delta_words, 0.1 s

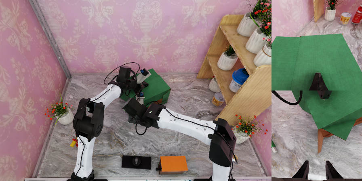R -1 730 424, -19 79 58, 98 19 6, 31. L 63 734 628, 80 46 39, 42 3 -91, 0. Camera 891, 0 78 62, 100 0 0

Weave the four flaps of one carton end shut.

R down 11 away 5 cw 1 tipright 1 open 1 L left 2 down 27 near 13 tipnear 6 tipleft 2
